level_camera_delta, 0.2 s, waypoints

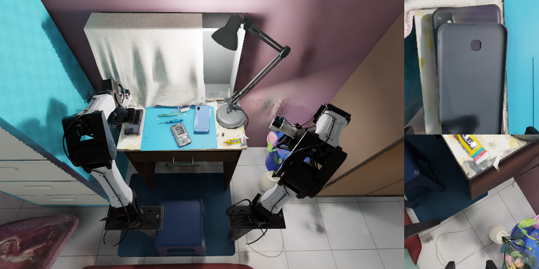R 314 722 402, -43 87 23, 48 1 87, 25. L -320 786 549, 2 95 31, 100 -1 -6, 88. Camera 856, 1 85 52, 100 -1 0

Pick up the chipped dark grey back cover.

R501500499500500499501 L502522510501500500501
